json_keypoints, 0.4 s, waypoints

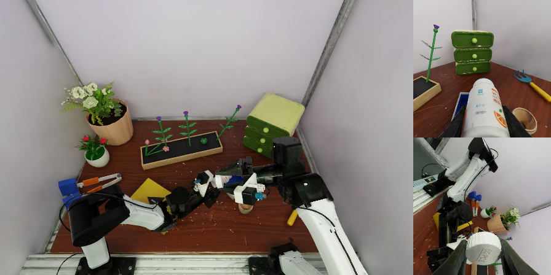R 163 -100 356, 1 98 -22, 61 17 78, 40. L 263 -99 157, 64 -77 -7, -77 -64 5, 42. Camera -113 -69 877, 64 2 -77, 0 -100 -2
{"right": {"points": [161.2, -216.7, 382.1, 144.5, -104.6, 332.4, 181.2, -94.7, 379.2]}, "left": {"points": [186.8, -6.9, 165.0, 239.1, -119.1, 158.0, 287.0, -79.3, 155.1]}}

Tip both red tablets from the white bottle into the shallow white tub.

{"right": {"points": [161.1, -216.7, 382.1, 148.0, -103.7, 336.9, 177.7, -95.6, 374.8]}, "left": {"points": [207.5, -38.0, 156.6, 272.7, -138.3, 129.0, 309.0, -101.5, 129.3]}}
